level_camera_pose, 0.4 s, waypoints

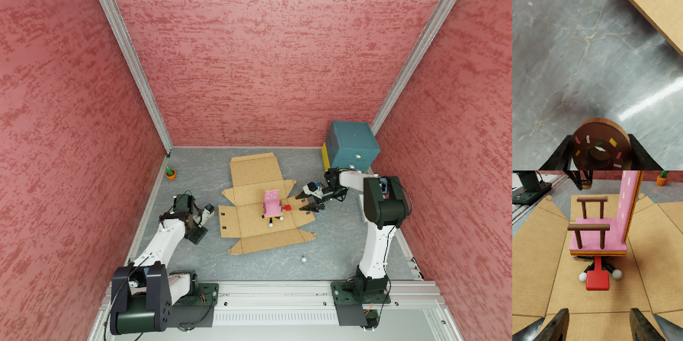R 207 787 465, -90 41 -15, -17 -1 99, 52. L -226 818 342, 4 96 26, 81 12 -57, 50. Camera 869, 1 77 64, 100 -2 0
R552697366410541485483499599052 L443705335504596526581512443050

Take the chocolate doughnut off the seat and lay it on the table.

L444705335505596526582511444048
